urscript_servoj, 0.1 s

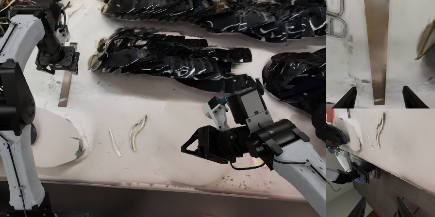R joints 31 81 56 -43 -39 35, 208 -52 151, -7 70 -71, 5 -71 -70, 46. L joints 8 133 113 -71 1 3, 442 359 41, -2 -1 -100, 8 -100 1, 70. Camera 10 -5 858, 39 5 -92, 12 -99 0
servoj([0.5404, 1.4089, 0.9861, -0.7484, -0.6845, 0.6029]) # right
rq_move(130) # right
servoj([0.1376, 2.3299, 1.9636, -1.2309, 0.0092, 0.0481]) # left
rq_move(66) # left

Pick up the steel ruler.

servoj([0.1392, 2.3507, 1.9149, -1.1618, 0.0083, 0.0496]) # left
rq_move(67) # left
